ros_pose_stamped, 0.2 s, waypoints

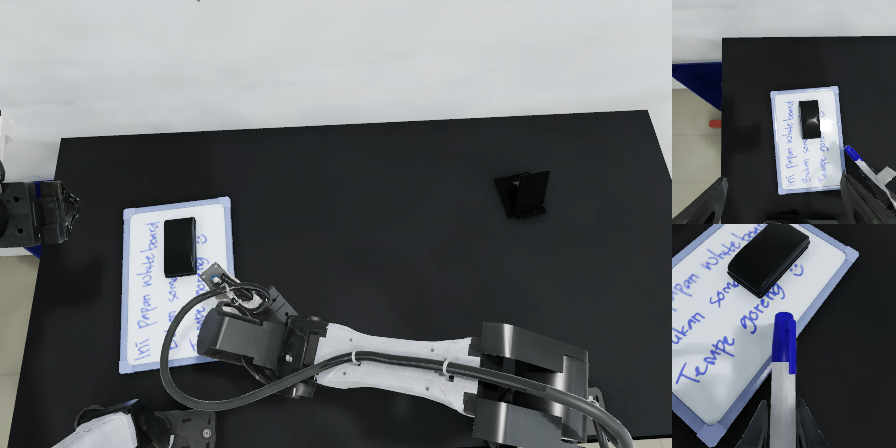R 188 157 71, 50 41 -77, 66 -75 3, 18. L 271 357 313, 46 0 -89, 0 -100 0, 82. Camera 55 17 807, 34 -2 -94, -5 -100 0
right_pose: {position: {x: 0.1885, y: 0.1567, z: 0.0706}, orientation: {x: -0.879, y: -0.334, z: -0.323, w: 0.108}}
right_gripper: {position: 0.0178}
left_pose: {position: {x: 0.2706, y: 0.3570, z: 0.3126}, orientation: {x: 0.971, y: -0.002, z: 0.238, w: 0.000}}
left_gripper: {position: 0.0817}

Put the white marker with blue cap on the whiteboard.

right_pose: {position: {x: 0.1853, y: 0.2074, z: 0.0745}, orientation: {x: -0.827, y: -0.450, z: -0.298, w: 0.158}}
right_gripper: {position: 0.0048}
left_pose: {position: {x: 0.2708, y: 0.3568, z: 0.3126}, orientation: {x: 0.971, y: -0.002, z: 0.238, w: 0.000}}
left_gripper: {position: 0.0822}
